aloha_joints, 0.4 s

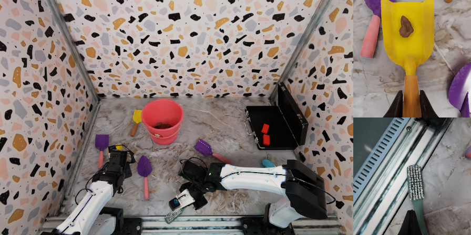R joints 67 93 55 -35 -26 -51, 66 30 75, -27 42 -87, 85 52 -1, 0. L joints -7 53 22 -29 -16 -22, 227 323 69, 54 22 -81, 35 -94 -2, 19. Camera -138 67 871, 65 -1 -76, -1 -100 0
[-0.122, 0.924, 0.381, -0.500, -0.283, -0.391, 0.20, 1.177, 1.629, 0.966, -0.604, -0.447, -0.883, 0.00]

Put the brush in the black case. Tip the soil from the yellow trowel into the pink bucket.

[-0.123, 0.914, 0.408, -0.501, -0.285, -0.389, 0.00, 1.180, 1.613, 0.978, -0.620, -0.431, -0.880, 0.00]
